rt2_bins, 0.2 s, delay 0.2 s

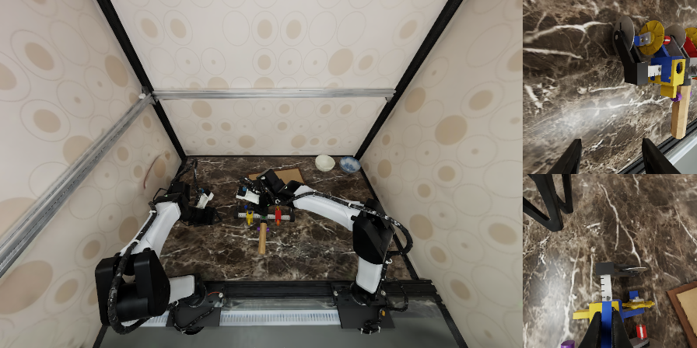R 298 112 146, 11 67 -74, 99 -15 0, 7. L 252 259 121, 18 -49 -85, -13 -87 47, 56. Camera -55 64 799, 63 -1 -77, -1 -100 0

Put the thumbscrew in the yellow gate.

0 128 128 128 128 128 128 255 128 128 128 128 128 128 105
